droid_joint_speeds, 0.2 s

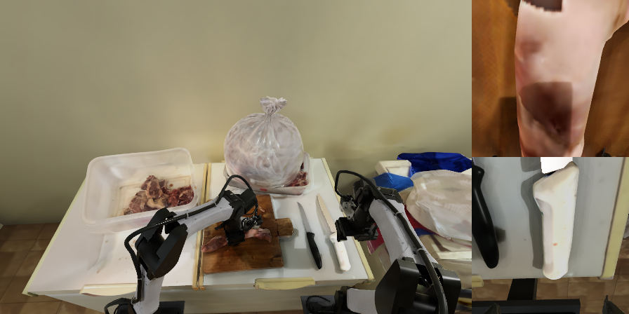R joints -15 78 62 -76 2 -14, 197 -367 135, -5 -1 -100, -2 -100 1, 63. L joints -47 118 87 -61 1 28, 260 33 46, -1 2 -100, -96 -26 1, 62. Camera -89 6 886, 68 0 -74, -3 -100 -3

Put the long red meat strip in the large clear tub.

[-0.03, -0.06, 0.01, -0.03, -0.01, -0.02, 0.31, 0.00, 0.00, 0.01, -0.01, 0.00, -0.01, 0.32]
